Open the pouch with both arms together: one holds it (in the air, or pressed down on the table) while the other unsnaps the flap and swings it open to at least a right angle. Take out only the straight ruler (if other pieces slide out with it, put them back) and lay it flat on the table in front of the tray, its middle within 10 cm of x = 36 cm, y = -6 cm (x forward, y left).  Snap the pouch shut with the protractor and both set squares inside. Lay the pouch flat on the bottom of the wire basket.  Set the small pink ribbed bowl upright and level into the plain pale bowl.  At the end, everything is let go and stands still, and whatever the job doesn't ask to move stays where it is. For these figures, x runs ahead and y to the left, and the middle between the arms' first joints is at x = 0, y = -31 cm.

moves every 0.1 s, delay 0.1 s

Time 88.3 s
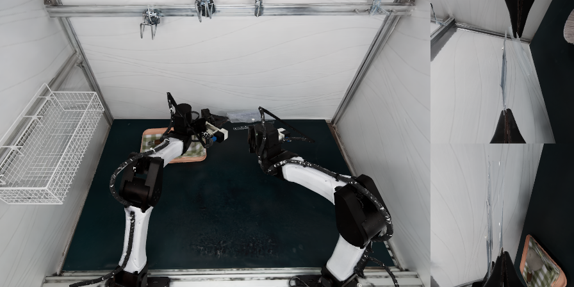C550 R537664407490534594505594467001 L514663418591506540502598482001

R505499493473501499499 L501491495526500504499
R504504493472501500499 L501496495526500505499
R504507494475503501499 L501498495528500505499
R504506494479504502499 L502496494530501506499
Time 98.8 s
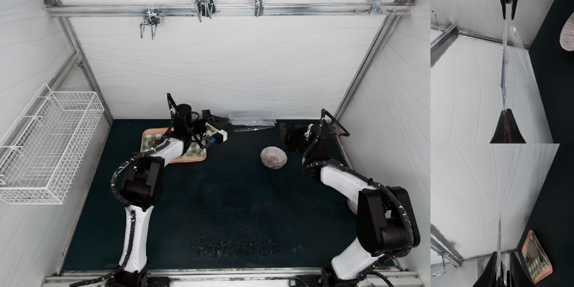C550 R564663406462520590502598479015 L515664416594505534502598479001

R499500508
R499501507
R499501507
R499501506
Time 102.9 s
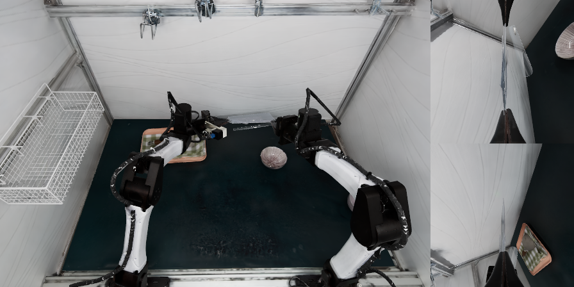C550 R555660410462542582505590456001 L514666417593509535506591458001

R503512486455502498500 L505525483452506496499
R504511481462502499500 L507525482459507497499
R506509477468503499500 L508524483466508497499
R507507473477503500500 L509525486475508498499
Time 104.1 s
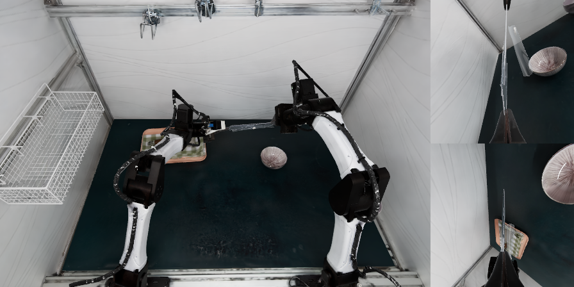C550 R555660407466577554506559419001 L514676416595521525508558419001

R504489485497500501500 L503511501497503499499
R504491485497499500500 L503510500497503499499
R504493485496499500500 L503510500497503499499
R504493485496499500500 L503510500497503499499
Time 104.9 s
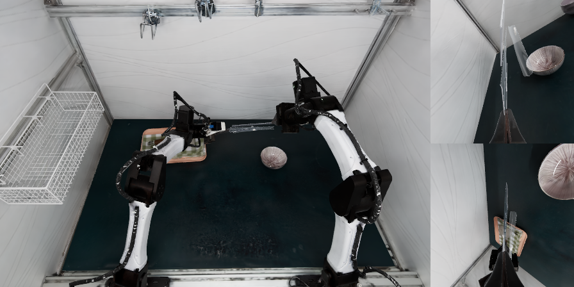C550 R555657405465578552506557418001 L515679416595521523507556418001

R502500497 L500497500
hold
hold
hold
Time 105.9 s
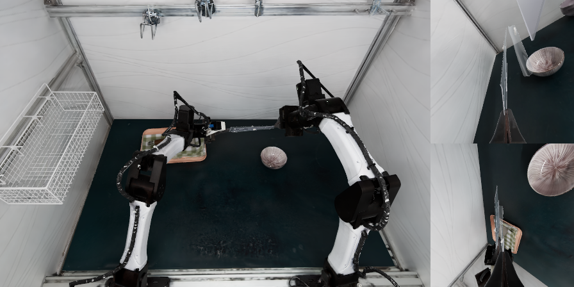C550 R557656397465579550506555417001 L515678417595520522507556418001

R474507456503495501500 L482485509
R457523459503491502500 L468473503503497502499
R448534464503490502500 L459465498507494503499
R444540469504490502500 L458463483514487506499
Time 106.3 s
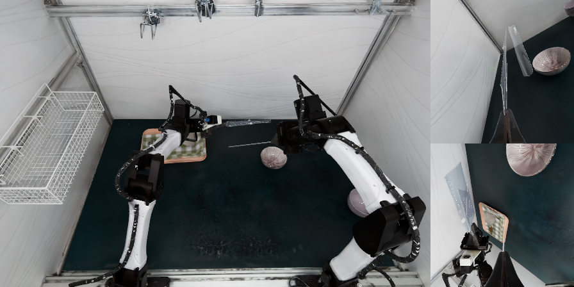C550 R548658379460579547512556418001 L510674420595520524509557418001

R442540472506490503500 L461452472523482507499
R440537481507491504500 L466446468531478508499
R439535490508492505500 L469444474537476508499
R435535505508493505500 L474455485533478507499
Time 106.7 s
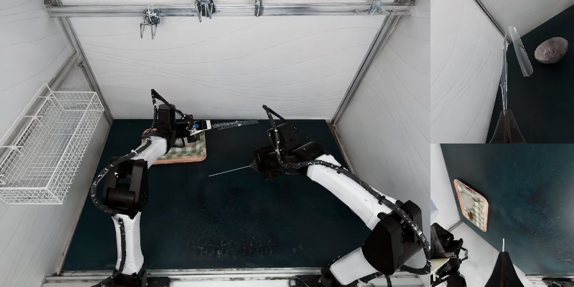C550 R530673366452578540524556421001 L497666410588522541517567427001

R431542513506493505500 L478466493527481506499
R429550518504494504500 L486476501519487504499
R429553517504494503500 L492483502513491503499
R428547516505493504500 L495485501510494502499
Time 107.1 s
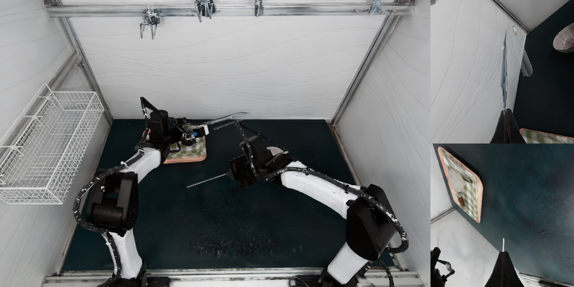C550 R509686366445575537531559425001 L492659407580517557523580445001

R425539517506493506500 L497486499508496502499
R431536517506494506500 L498487498507497501499
R438537514505495505500 L498486497507498501499
R453538509504498504500 L499487497506498501499
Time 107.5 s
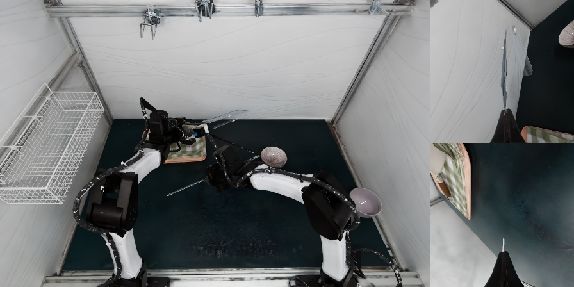C550 R488700369440573533536562430001 L491659407578516560523582448001

R464538506503499503500 L500490498504499501499
R477534504 L501495499
R483528506
R488521506502502501500 L500503501
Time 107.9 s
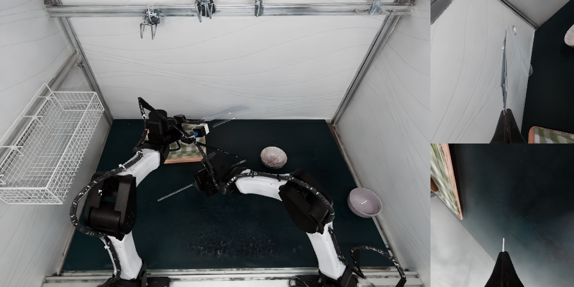C550 R479710370437571532537563432001 L491655407578513562523585453001

R491517505 L500503500
R492514503 L500503500
R493513501 L500503500
R494514501 L500503500
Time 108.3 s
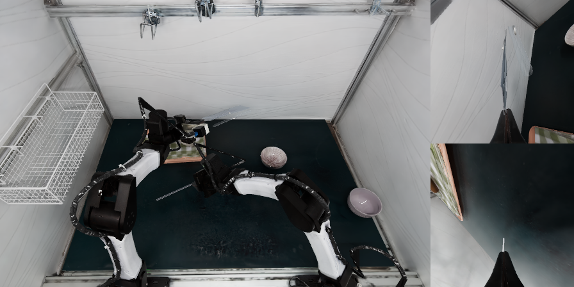C550 R478711371437570533536565433001 L491655407577513562523585453001

R494515500 L500503500
R495515500 L500503500
R496514499 L500503500
R498508500 L500503500
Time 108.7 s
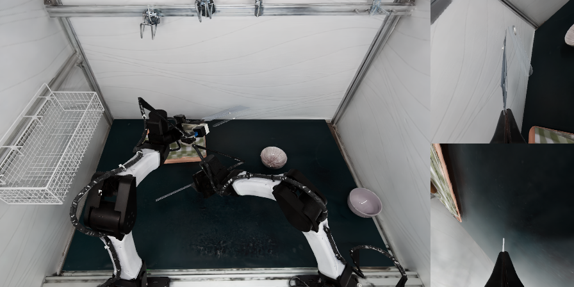C550 R477714371437570534536565433001 L491655407577513562523585453001

R499502502 L500503500
R500498502 L500503500
L500502500
L500502500
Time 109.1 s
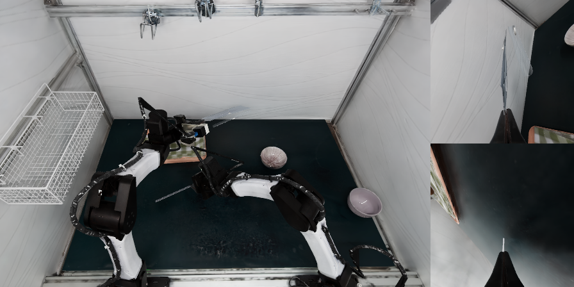C550 R476715371437570534535565433001 L491655407577513562523585453001

hold
hold
hold
R501500500500500500514
R500500500500500500512
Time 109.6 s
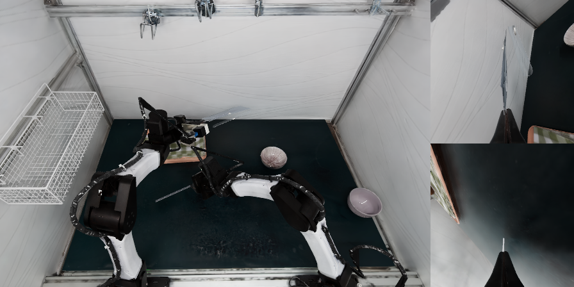C550 R476715371437570534535565433002 L491656407577514562523585452001

R500500499500500500508
hold
hold
hold
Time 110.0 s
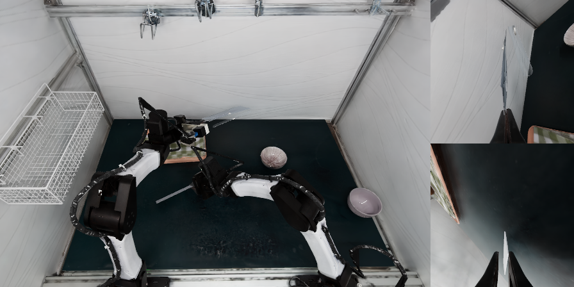C550 R476715371437570534535565433012 L491656407577514562523585452001

R502498499
R504497498
R510490497
R515484496501501500500
R526467502504503499500
R534449512508506500500
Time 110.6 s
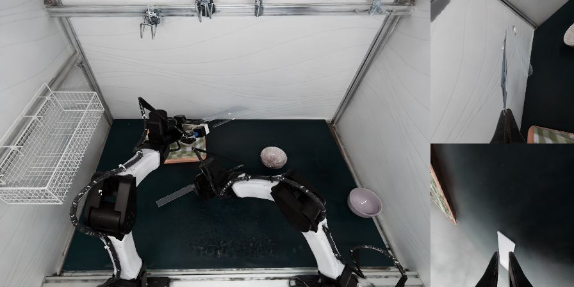C550 R478715370438571534536564432012 L491656407578514562523585452001

R544434524512509499500
R552431530515511498500
R557436531515512496500
R560443529514512494500
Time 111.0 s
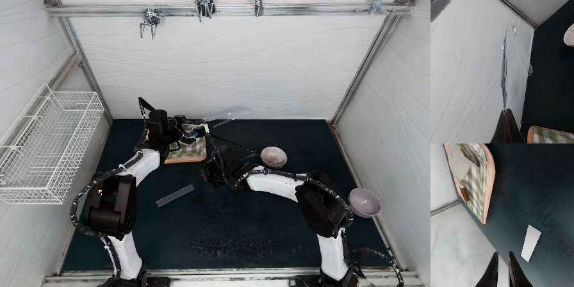C550 R489695378440564548527573437012 L491656407578514562523585452001

R562448529514513492507
R563451529514513491507
R561453529513513490510
R557453528513513491506
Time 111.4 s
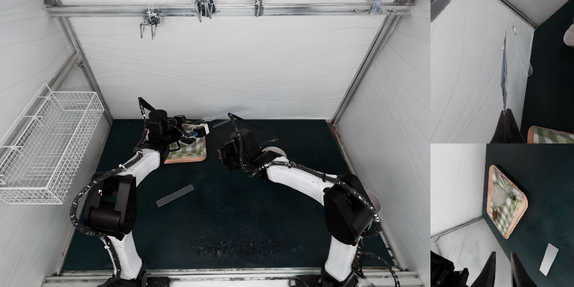C550 R507677389451557565521581445019 L491656407578514562523585452001

R541456525511509492505
R527458521509506494500
R512464516506503496500
R505472512503501497500
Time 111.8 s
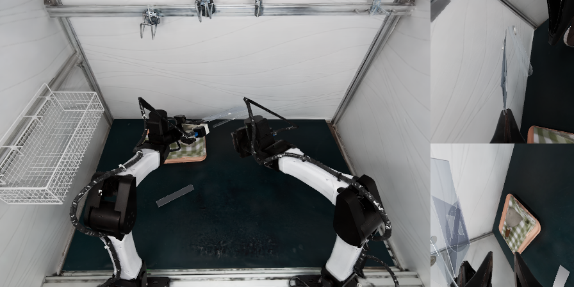C550 R518665398461552576520585452024 L491656407578514562523585452001

R503486508500500496500
R503499507498500495500
R505509504497500495500
R505510502497500495500
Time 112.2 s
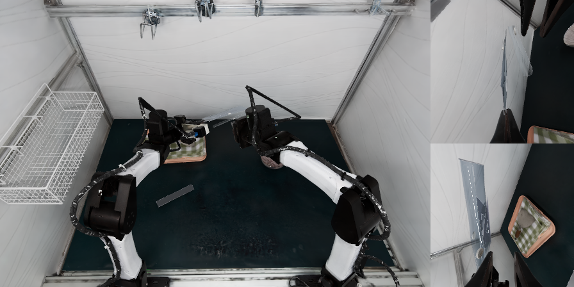C550 R517657400461549578519587455024 L491656407578514562523585452001

R505507501498500496500
R505504501499500497500
R504503502
R504502502
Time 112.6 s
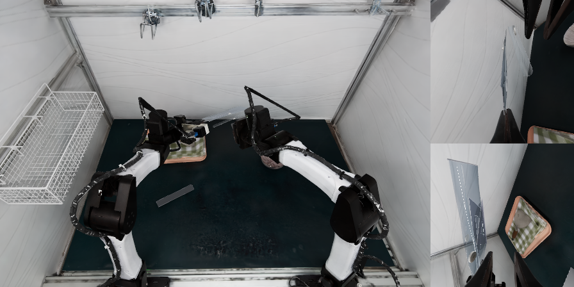C550 R518658400462551577521586453024 L491656407578514562523585452001

R504502502
R502501501
hold
hold
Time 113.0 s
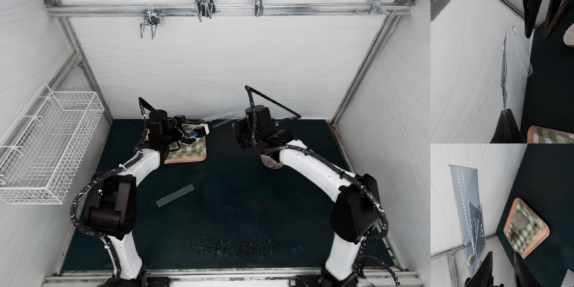C550 R519659401463552577522585453024 L491656407578514562523585452001

hold
R499495501501500499500
R497490502502500499500
R497487500
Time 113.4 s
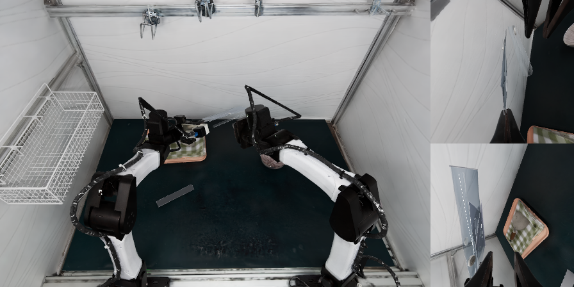C550 R519658401463552577523585453024 L491656407578514562523585452001

R498488498
R498490497
R498490498
R496488501
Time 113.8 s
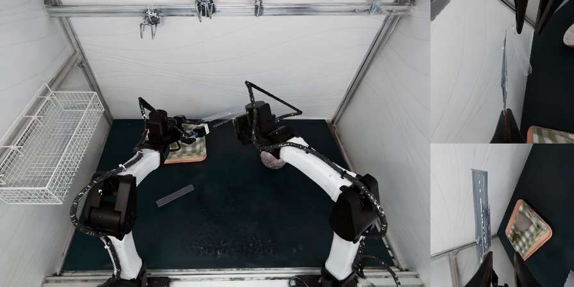C550 R519655402464552578523586454024 L491656407578514562523585452001

R495488503
R494490505
R494491505
R493495506
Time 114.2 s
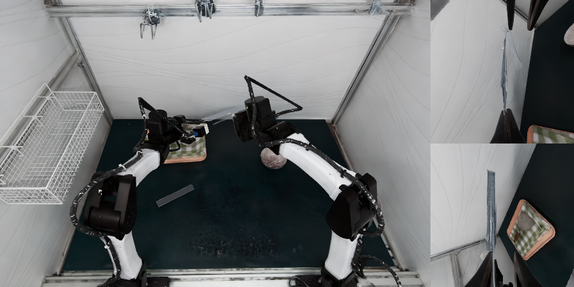C550 R518652403464552578523586454024 L490656407577514562523585452001

R493498506
R493501506
R494504506
R495505503
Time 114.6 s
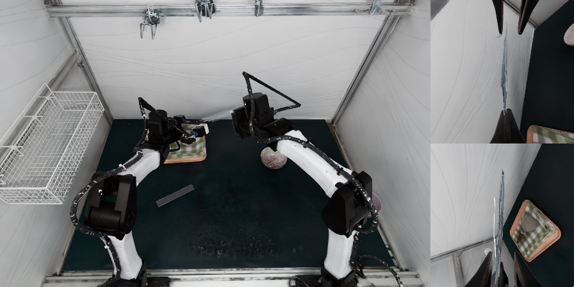C550 R517650405464551578523586455024 L490656407577514562523585452001

R496505501
R497504499
R497504499
R497504499 L501498499
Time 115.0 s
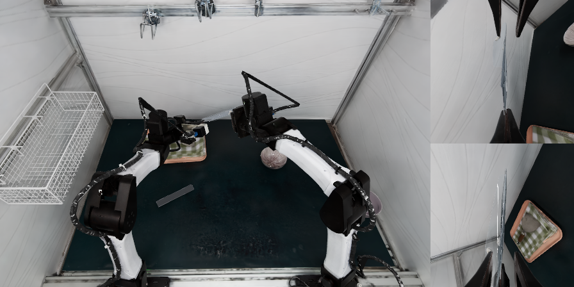C550 R516650406464551578523586455024 L490656407577514562523584452001

R497504499
R498504499
R498504499
R498504499
R498503499
R498503499
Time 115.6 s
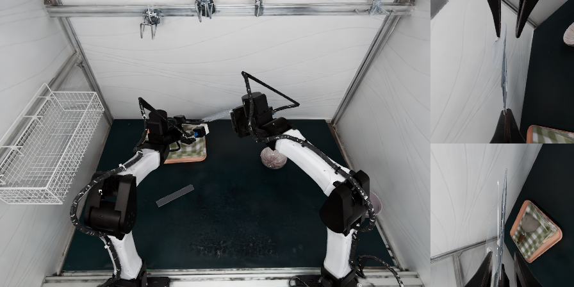C550 R516650406464551578523586455024 L490656407577514562523585452001

R498503499
R499502499
R499502499
R500502500
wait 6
R498503502
R497505504
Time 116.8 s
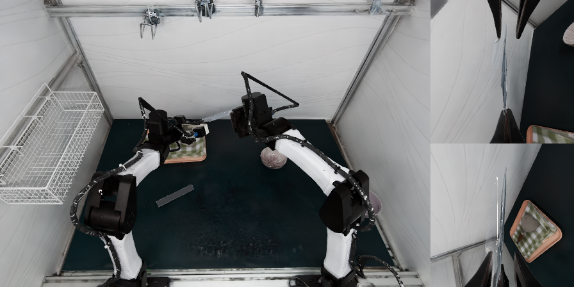C550 R516651406464551578523586454025 L490656407577514562523585452001

R496507507
R496508508
R495509508 L501497499
R496509507 L502497499
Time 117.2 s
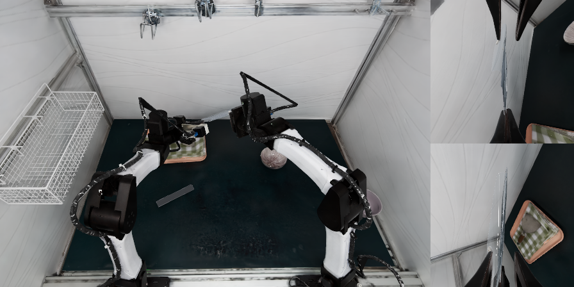C550 R515652408464551578523586455025 L490657407576515563523584451001

R497509506 L502497498
R498509505 L502497498
R499507504 L502497498
R499504503 L501497500
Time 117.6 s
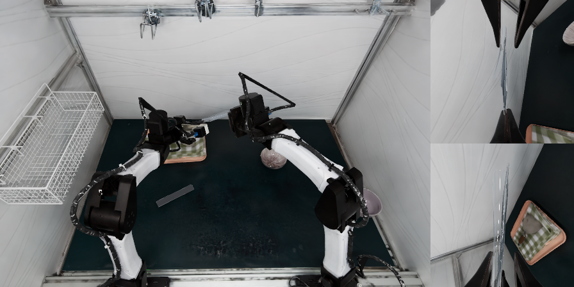C550 R514653409464550578523586455025 L490657407577515562523584451001

R500499503500500499493 L500497500
R499498504500500499493 L500498500
R500499503500500499484 L500498500
R500501502499500499488
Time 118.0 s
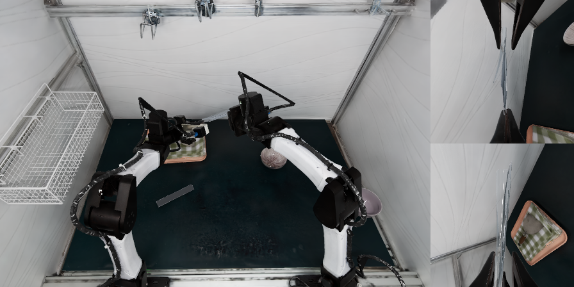C550 R514652410463550579523587455016 L490656407577514562523585452001

R501504501499500499495
R501503502
R501503502
R501503502
R501503502499501499515
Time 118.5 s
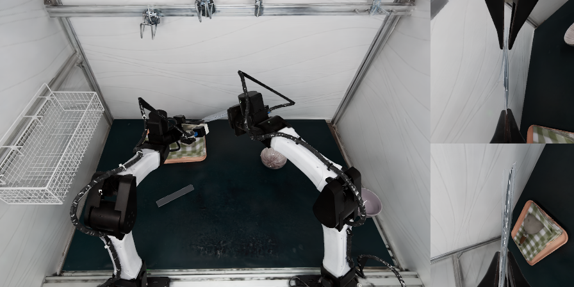C550 R514652410463550578523587455009 L490656407577514562524585452001

R501503501499501499515
R501504501499501499509
R501502501 L502500499
L502500499
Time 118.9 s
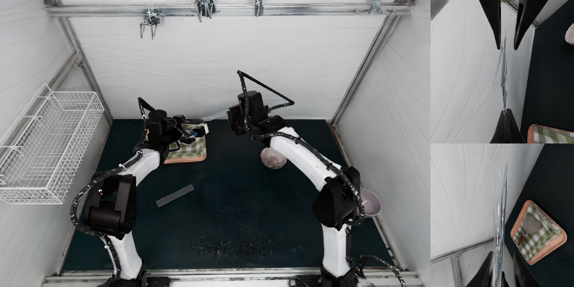C550 R513652410463551578523586455023 L490656407577514563524585453001

L502500499
R503498496
R505495491
R511488479500500500510
R516480469500500500510
R516474467501500500508 L500498500
R514469470 L496498504
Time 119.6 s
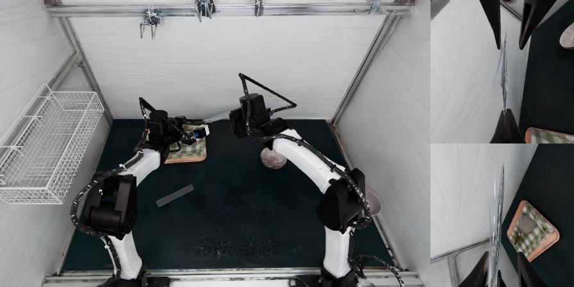C550 R516653406465553577525585453033 L492656405580514559522584451001

R509472479503500502500 L490500508500494500499
R506475484503500502500 L488503510499492501499
R504476486503500502500 L487504510499492501499
R504477487503500502500 L489504509499492501499
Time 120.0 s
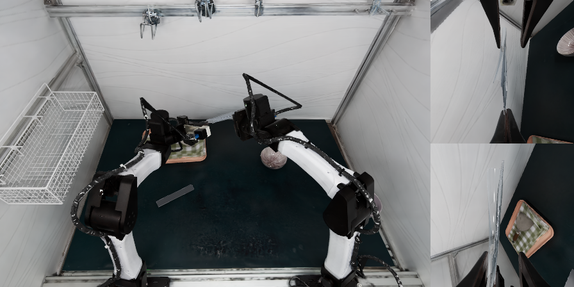C550 R518652403465554576525584452035 L494655404582512556521585452001

R504477487503500502500 L490504509499493501499
R504477487503500502500 L490504509498493501499
R504479488503500502500 L491504507498494501499
R502482494503501503500 L497503501
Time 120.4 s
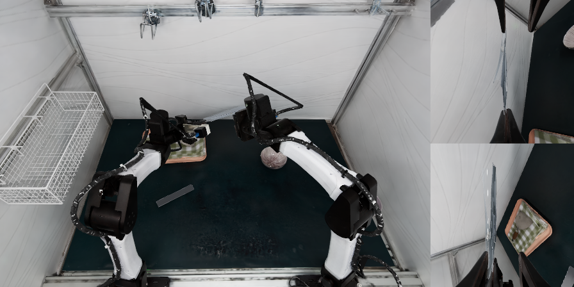C550 R519650401465554576525584452035 L491655407577513562523586454001

R502488500503501502500 L504502496498503499499
R501496503 L506502494498504499499
R500499503 L506502494498505499499
R500499503 L505502494499504500499
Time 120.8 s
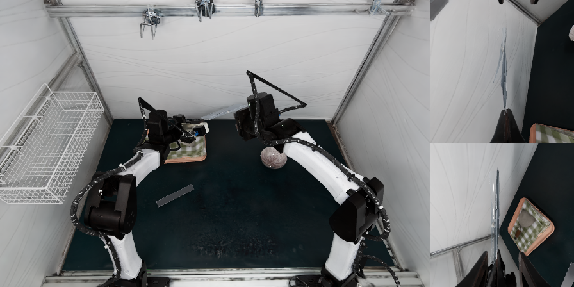C550 R519646399464552577525585454035 L490655408576513564524585454001

R499499503 L504502495499503500499
R499499503 L503502497
R499499503 L501501498
R499499502
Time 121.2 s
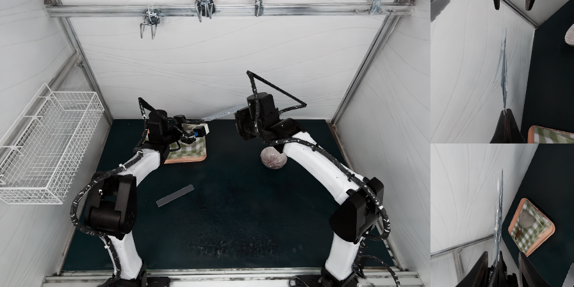C550 R519646400464552578524585454035 L490656407577513562523585453001

hold
hold
hold
hold
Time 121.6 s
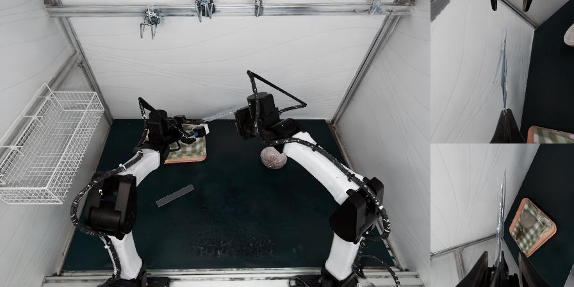C550 R519646400464551578524586454035 L491656407578513562523585452001

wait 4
R502504501499499497500 L494495495500499501499
R504507500499499495500 L488489490500497501499
R508515499498496487500 L474473478500493503499
R513523497497494480500 L461461470501490504499
R519533496495492472500 L450452465500487506499
